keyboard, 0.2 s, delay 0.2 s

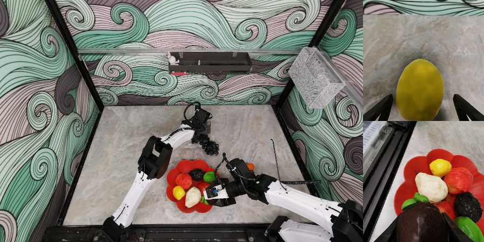R 118 795 262, -72 70 -2, -22 -20 96, 56. L 98 841 670, 15 72 67, 99 -10 -11, 90. Camera 883, 0 76 64, 100 0 0

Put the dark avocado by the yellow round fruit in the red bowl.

R> a2 f5 x40 L> d1 f5 w3
